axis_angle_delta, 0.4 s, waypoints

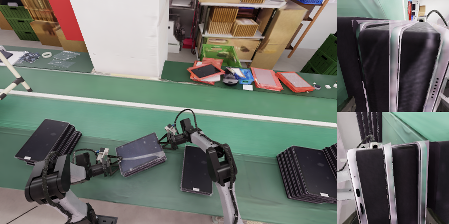R 402 43 86, -26 92 -29, 12 -27 -96, 75. L 282 257 58, 51 -83 -21, 7 -20 98, 92. Camera -42 -14 890, 66 4 -75, 10 -99 3

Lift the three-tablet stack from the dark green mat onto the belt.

right position: -0.4 -0.2 -1.4; rotation: -0.71 0.70 -0.08 2.6; gripper: 7.3
left position: -0.1 0.0 0.0; rotation: -0.57 0.82 -0.12 0.6; gripper: 9.3
